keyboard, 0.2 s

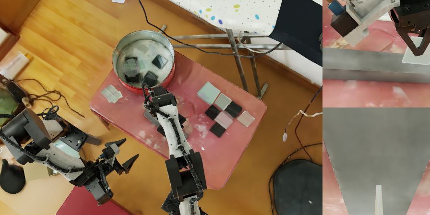R 61 981 114, 29 92 -26, 65 1 76, 7. L -120 940 49, 77 17 62, 64 -22 -73, 78. Camera 1038, 0 98 22, 100 0 0

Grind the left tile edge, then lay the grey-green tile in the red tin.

R> r1 x7 L> x1
